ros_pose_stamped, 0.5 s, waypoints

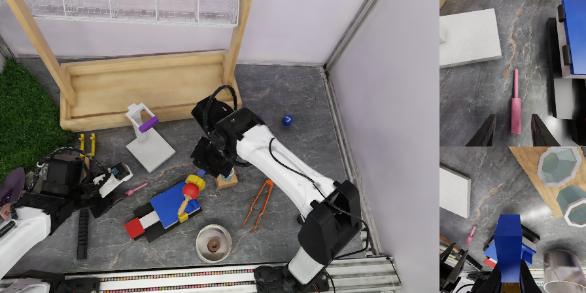R 281 -62 135, -2 27 -96, -47 -86 -23, 18. L 254 167 54, 35 -55 -76, -86 -51 -2, 36. Camera 5 -6 865, 42 -13 -90, -6 -99 11
right_pose: {position: {x: 0.2814, y: -0.0625, z: 0.1346}, orientation: {x: -0.962, y: 0.237, z: 0.043, w: 0.128}}
right_gripper: {position: 0.0175}
left_pose: {position: {x: 0.2543, y: 0.1666, z: 0.0542}, orientation: {x: 0.812, y: -0.469, z: 0.307, w: 0.162}}
left_gripper: {position: 0.0362}

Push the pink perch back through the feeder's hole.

right_pose: {position: {x: 0.2821, y: -0.0621, z: 0.1344}, orientation: {x: -0.963, y: 0.237, z: 0.037, w: 0.126}}
right_gripper: {position: 0.0000}
left_pose: {position: {x: 0.2475, y: 0.1650, z: 0.0509}, orientation: {x: 0.811, y: -0.470, z: 0.303, w: 0.172}}
left_gripper: {position: 0.0360}
